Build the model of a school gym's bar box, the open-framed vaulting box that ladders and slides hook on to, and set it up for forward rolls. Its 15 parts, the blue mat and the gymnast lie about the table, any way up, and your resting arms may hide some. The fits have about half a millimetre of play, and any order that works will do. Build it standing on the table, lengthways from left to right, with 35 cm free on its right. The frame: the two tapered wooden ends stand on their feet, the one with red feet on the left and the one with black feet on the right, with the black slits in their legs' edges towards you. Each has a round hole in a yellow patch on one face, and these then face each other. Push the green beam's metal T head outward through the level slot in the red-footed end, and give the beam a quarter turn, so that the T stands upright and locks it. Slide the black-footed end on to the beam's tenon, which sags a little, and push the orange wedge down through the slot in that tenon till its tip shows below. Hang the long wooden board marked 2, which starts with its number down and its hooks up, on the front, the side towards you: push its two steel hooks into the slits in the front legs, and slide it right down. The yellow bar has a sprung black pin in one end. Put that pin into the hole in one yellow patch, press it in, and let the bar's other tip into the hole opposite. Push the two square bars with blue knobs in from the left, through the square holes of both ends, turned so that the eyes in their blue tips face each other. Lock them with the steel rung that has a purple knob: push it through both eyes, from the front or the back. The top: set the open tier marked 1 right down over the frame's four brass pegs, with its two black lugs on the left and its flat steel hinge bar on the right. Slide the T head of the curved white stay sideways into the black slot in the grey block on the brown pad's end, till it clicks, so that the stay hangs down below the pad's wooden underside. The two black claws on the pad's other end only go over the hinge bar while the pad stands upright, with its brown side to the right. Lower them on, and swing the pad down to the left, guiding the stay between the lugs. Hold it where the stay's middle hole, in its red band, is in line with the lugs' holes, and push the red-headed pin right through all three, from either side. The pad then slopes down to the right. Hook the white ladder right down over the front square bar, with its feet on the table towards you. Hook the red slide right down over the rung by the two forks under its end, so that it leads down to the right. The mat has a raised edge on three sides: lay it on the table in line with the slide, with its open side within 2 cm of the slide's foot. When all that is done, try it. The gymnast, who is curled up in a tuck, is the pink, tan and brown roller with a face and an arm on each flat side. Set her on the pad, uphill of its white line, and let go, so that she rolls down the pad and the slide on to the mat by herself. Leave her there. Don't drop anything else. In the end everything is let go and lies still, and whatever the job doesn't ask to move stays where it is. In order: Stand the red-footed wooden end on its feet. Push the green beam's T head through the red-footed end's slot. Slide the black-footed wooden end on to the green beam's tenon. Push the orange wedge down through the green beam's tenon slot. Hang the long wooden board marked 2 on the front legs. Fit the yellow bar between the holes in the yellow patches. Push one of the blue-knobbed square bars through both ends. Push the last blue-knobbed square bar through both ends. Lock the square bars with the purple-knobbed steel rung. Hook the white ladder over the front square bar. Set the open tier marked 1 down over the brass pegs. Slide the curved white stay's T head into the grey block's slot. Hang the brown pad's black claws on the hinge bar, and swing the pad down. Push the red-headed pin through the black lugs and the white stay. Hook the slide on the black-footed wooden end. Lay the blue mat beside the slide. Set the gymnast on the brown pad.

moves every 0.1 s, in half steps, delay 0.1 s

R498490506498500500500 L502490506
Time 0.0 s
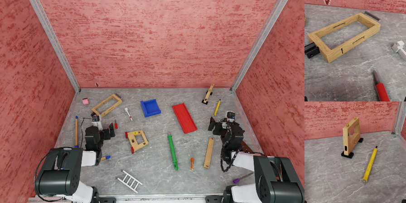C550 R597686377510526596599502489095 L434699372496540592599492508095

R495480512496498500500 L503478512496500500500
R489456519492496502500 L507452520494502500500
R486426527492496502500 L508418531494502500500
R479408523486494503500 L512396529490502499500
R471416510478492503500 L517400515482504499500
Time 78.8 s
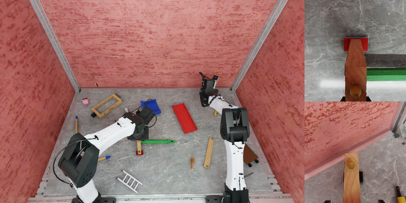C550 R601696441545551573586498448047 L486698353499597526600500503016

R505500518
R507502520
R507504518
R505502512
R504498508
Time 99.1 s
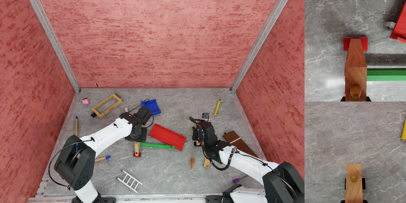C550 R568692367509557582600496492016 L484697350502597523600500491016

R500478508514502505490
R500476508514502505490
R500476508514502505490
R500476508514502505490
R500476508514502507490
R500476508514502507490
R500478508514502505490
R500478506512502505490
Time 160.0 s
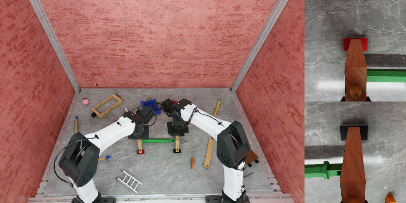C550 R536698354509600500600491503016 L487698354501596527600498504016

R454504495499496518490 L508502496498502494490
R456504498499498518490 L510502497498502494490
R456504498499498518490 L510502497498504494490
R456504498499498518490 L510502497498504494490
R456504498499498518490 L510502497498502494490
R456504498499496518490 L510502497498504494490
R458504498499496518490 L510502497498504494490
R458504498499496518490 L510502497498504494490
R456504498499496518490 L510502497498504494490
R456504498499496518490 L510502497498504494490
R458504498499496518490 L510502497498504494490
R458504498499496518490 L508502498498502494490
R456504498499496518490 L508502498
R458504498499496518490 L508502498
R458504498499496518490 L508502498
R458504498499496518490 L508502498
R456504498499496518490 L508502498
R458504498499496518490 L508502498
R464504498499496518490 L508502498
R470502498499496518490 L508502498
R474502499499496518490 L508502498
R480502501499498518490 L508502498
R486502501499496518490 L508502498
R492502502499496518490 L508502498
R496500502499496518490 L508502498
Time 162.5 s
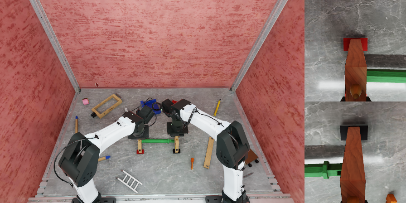C550 R536698354508600500600492503016 L486698354500596527600499504016

R500500502499498516490 L508502498
R506500500499498514490 L506502498
R510498501499498512490 L506502498
R524498499500498508490 L506502498
R534496500 L504502498
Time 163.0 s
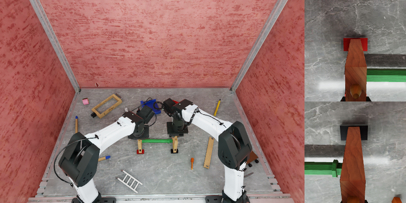C550 R534698354501600499600499505016 L487698354501596527600498502016

R540496500 L504502498
R544496500 L502502498
R536496498 L502502498
R530496498500502494490 L502502498
R524496495500502494490
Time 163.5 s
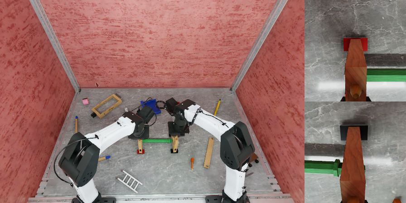C550 R535698354497600499600503506016 L487698355502596527600498502016

R520496495500502494490
R522496497500502494490
R524496497500502492490 L500502496
R524496497500502494490 L500502498
R524496497500502494490 L500502498
R524496497500502494490 L500502498
R524496497500502492490 L500502496
R524496497500502494490 L500502498
R522496497500502494490 L500502496
R522496497500502494490 L500502496
R522496497500502494490 L500502496
R522496497500502494490
R522496497500502494490 L500502496
R522496497500502494490 L500502498
R522496497500502494490 L500502496
R518496495 L500502496
R516496497
R514498497 L500502496
R514498497 L500502496
R514498497 L500502496
R514498497 L498502496
R514498497 L498502496
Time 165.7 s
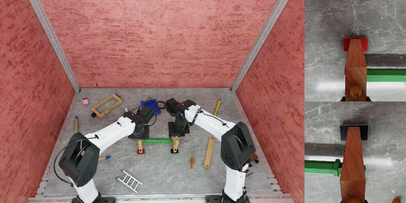C550 R535698354497600499600503506016 L487698355502596527600497502016

R514498499 L498502496
R512498499 L498502498
R512498499 L498502496
R510498499 L498502496
R510498499 L496502496
R510498499 L496502496
R510498499 L496504496
R510498499 L496502496
R510498499 L496502496
R510498497 L496502496
R510498497 L496502496
R510498497 L496502496
R510498497 L496502496
R508498496 L496504496
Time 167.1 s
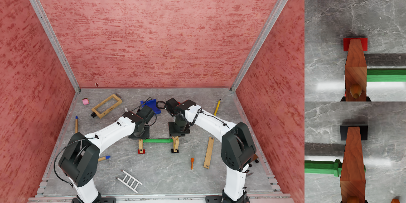C550 R535698354498600500600502506016 L488698355503596527600496501016

R508500496 L494502496
R506500498 L494502496
R506500498 L492504496
R504500498 L492504496
R504500498 L492504496
R504502498 L492504496
R504500498 L492504496
R504500498 L492504496
R504500498 L492504496
R504500498 L490504495
R502502498 L490504495
R502502498 L490504495
R502502498 L490504495
L490504495
L492504496
L492504496
L492502496
R498502498 L490504495
R492502496498502498490 L490504495
R486502495 L490504495
R482502495498504498490 L490504495
R476504497 L490504495498496504490
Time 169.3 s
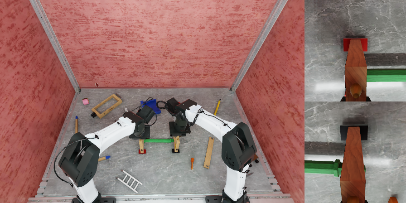C550 R536697354499600500600501505016 L489698355505596527600495501016

R472506498498506498490 L488504493498496504490
R466510498 L488504493498496504490
R460512500 L486504493498496506490
R462512502500504504490 L486504493498496506490
R462512502500504508490 L486504493498496506490
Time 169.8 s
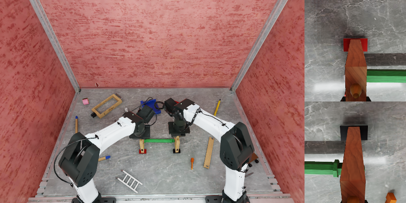C550 R536696354504600500600496504016 L489698355506596527600494501016

R462512502497504510490 L486504493498496506490
R464512502497504510490 L486504493498496506490
R464512502497502510490 L486504493498496506490
R462512502499502510490 L486504493498496506490
R462512502499502510490 L486504493498496506490
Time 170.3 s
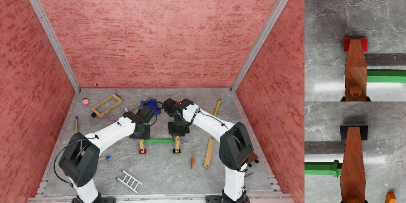C550 R536696353506600500600494503016 L489698355506596527600494501016

R462512502499502510490 L486504493498496506490
R462512502497502512490 L486504493498496506490
R462512502497502512490 L486504493498496506490
R462510502497500512490 L486504493498496506490
R462510500497500512490 L486504493498496506490
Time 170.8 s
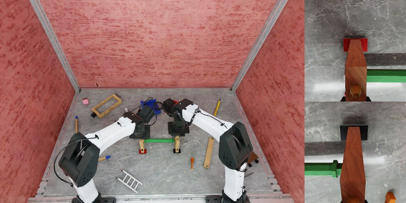C550 R536697354507600500600493502016 L489698355506596527600494501016

R462510500497500512490 L486504493498496506490
R462510500497500512490 L486504493498496506490
R462510500497500512490 L486504493498496506490
R462510500499500514490 L486504493498496506490
R462510500499500514490 L486504493498496506490
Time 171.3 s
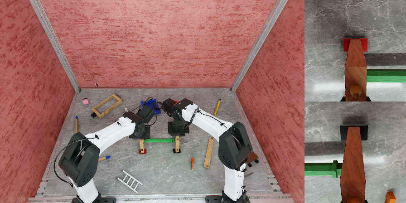C550 R536697354507600500600493502016 L489698355506596527600494501016

R462510500499500514490 L486504493498496506490
R462510500499500514490 L486504493498496506490
R462510500499500514490 L486504493498496506490
R464510500499500514490 L486504493498496506490
R466510502499500512490 L486504493498496506490
R470510500497498512490 L486504493498496506490
R478510501498500508490 L486504493498496506490
R480508501498500508490 L486504493498496506490
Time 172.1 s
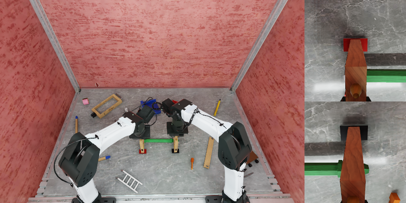C550 R535697354506600501600494502016 L489698355506596527600494501016

R480508501498500508490 L486504493498496506490
R480506501497500510490 L486504493498496506490
R482506499497500512490 L486504493498496506490
R482506499497500512490 L486504493498496506490
R482506499497500512490 L486504493498496506490
R482506499497500510490 L486504493498496506490
R484506497495500510490 L486504493498496506490
R484506497495500510490 L486504493498496506490
R484504497497500510490 L486504493498496506490
R484506497497500510490 L486504493498496506490
R484506497495500510490 L486504493498496506490
R486504497495500510490 L486504493498496506490
R486504497497500510490 L486504493498496506490
R486504497497500510490 L486504493498496506490
R486504497497500510490 L486504493498496506490
R486504497496500508490 L486504493498496506490
R486504497495500510490 L486504493498496506490
R486504497496500508490 L486504493496496504490
R486504497498500508490 L486504493496496504490
R486504497498500508490 L488504493496496506490
R486504497498498508490 L490504491498498506490
R486504497498498508490 L488504491496498506490
R486504497498498508490 L488504493496498506490
R486504497498500508490 L486504493496496506490
R486504497496500508490 L488504491498498504490
R486502497496500508490 L488504491496498504490
R486502495496500508490 L488504491496498504490
R488502497498500506490 L488504491496498504490
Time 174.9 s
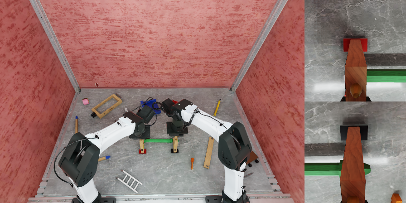C550 R534697354504600501600496501016 L489698355505596527600494501016

R486504497498498508490 L490504491496498504490
R484504499498498508490 L490504491496498504490
R484504499498498508490 L490504491496498504490
R486504497498498508490 L490504491496498504490
R488504497498498506490 L490504491496498504490
R488504497498498506490 L490504491
R488504497498498506490 L490504491
R490504497498498506490 L490504491
R490504497498498506490 L490504491
R490504497498498506490 L490504491
R490504497498498506490 L490504491
R490502497498498506490 L490504491
R490502497496498504490 L490504491
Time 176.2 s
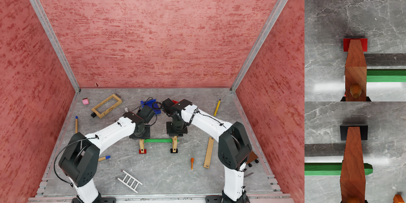C550 R534697354503600501600497501016 L489698355505596527600494501016

R490502497 L490504491
R490502497 L492504492
R490502497 L492504492
R490502497 L492504492
R492502498 L490504491
R492502498 L492504492
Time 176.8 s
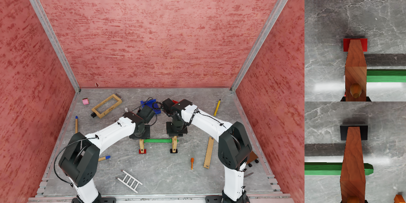C550 R533697354502600500600498502016 L489698355505596527600495501016

R496502498 L492504492
L492504492
L492504492
L492504492
L492504492
L492504492
R502498504502500498528 L494504494498498504490
R508494508504500496528 L496504494
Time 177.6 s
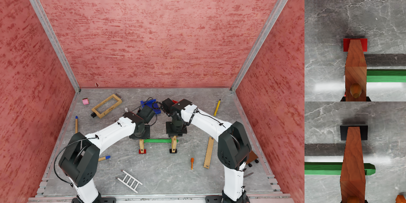C550 R533697354501600500600499502016 L489698355505596527600495501016

R515490513508502494522 L498504496498498506490
R529484526517502489500 L500504498498500508490
R530482530517504487500 L500504498500502508490
R533482528517504487500 L504504500500504508490
R533480528517504487500 L504504500500504508490
